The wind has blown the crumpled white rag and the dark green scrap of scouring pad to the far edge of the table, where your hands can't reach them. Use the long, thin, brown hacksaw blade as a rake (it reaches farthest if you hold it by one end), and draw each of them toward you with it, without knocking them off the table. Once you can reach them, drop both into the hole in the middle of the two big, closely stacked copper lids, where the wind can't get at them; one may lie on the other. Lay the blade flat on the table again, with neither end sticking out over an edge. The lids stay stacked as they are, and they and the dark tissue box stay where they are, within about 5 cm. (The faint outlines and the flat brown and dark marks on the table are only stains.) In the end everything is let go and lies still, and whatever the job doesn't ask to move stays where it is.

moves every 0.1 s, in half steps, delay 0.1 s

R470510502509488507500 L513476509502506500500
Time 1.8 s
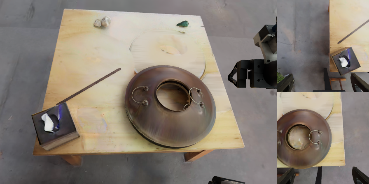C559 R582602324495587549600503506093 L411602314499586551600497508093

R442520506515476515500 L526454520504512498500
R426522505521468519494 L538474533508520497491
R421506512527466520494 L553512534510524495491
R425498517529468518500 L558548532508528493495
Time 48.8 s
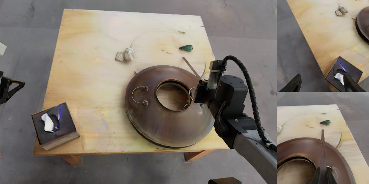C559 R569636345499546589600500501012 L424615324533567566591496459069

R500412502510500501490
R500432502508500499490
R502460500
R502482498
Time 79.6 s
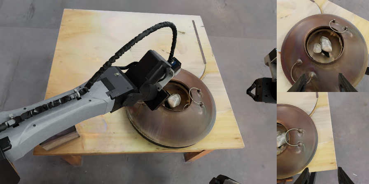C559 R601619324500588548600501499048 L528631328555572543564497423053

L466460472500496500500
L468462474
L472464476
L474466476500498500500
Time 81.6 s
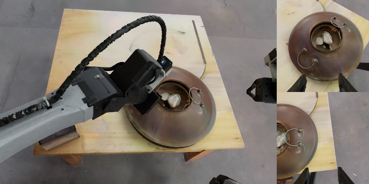C559 R601619324500588548600501499048 L521624323553572545567497425053

L502504502
L502504502
L502504502
L502504502
L502504502
L502504502
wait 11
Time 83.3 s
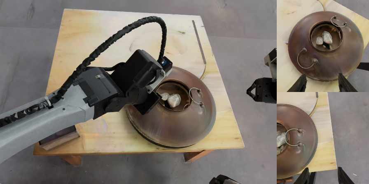C559 R601619324500588548600501499048 L521624323553572545567497425053

hold
hold
hold
hold
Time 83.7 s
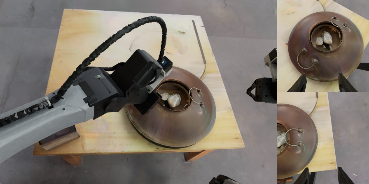C559 R601619324500588548600501499048 L522624323553572545567497425053

hold
hold
hold
hold
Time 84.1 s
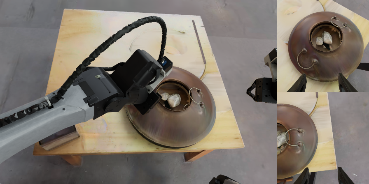C559 R601619324500588548600501499048 L522624323553572545567497425053

done
